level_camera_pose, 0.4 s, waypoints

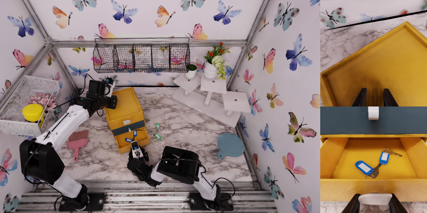R -139 857 373, -35 33 88, 93 1 37, 37. L -253 657 568, 17 69 71, 97 1 -24, 21. Camera 893, 0 78 62, 100 0 0
R465714343465533588593501537037 L437664392517569571597501476021

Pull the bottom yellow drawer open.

R472715330467541585594500535032 L436671388515575564597501476020
